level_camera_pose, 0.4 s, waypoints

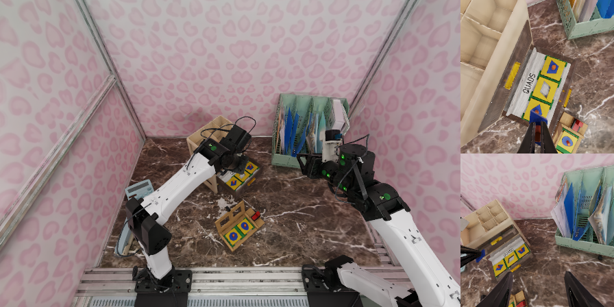R 251 525 419, -31 43 85, 94 26 21, 61. L 16 617 464, 20 83 52, 93 1 -38, 8. Camera 887, -1 77 64, 100 1 0
R563631355469543585594526521061 L504654366520583552593501462008

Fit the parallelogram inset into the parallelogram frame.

R563631355469542585594526521062 L511670376534584543578500438000
